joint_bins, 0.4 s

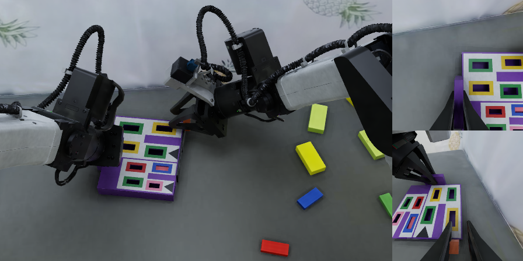R joints 28 126 73 8 -43 -34, 395 28 41, 13 85 -52, 99 -17 -2, 27. L joints -27 96 47 -11 -9 -14, 344 161 37, 51 -9 -85, -18 -98 0, 12. Camera -183 35 808, 58 -4 -81, -7 -100 0

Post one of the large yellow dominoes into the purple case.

115 103 112 112 126 121 125 128 128 128 128 128 128 0
